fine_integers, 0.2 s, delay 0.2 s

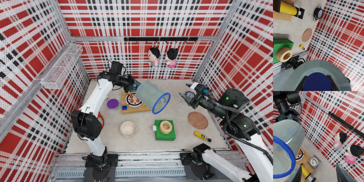R 228 -162 426, 77 63 -9, 59 -66 47, 55. L 348 57 325, 11 -88 -46, 40 -38 83, 31. Camera -140 91 837, 66 -2 -75, -2 -100 1
22769,-16207,42629,-18548,-12264,-20323,5530,34776,5669,32519,19914,4876,-1500,3081

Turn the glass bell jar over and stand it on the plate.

24683,-16867,39783,-20631,-16625,-16186,6196,37584,5845,32008,21206,2809,2369,1982
